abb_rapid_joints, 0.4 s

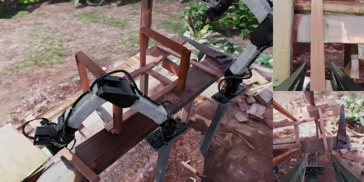R joints -12 77 97 -83 -5 -11, 275 -270 312, 46 0 -89, 2 -100 1, 60. L joints 68 132 90 -26 27 48, 258 669 -5, 55 14 -82, 25 -97 1, 60. Camera -363 667 814, 59 -42 -69, -58 -82 0
T_ROB_R: MoveAbsJ [-11.5,76.7,97.2,-83.4,-5.2,-11.4], vmax, fine, tool0;
T_ROB_R: g_MoveTo 59.8;
T_ROB_L: MoveAbsJ [68.2,132.2,89.8,-25.6,27.4,48.0], vmax, fine, tool0;
T_ROB_L: g_MoveTo 59.7;

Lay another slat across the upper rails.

T_ROB_R: g_MoveTo 60.3;
T_ROB_L: MoveAbsJ [68.1,133.3,90.0,-24.1,26.9,47.3], vmax, fine, tool0;
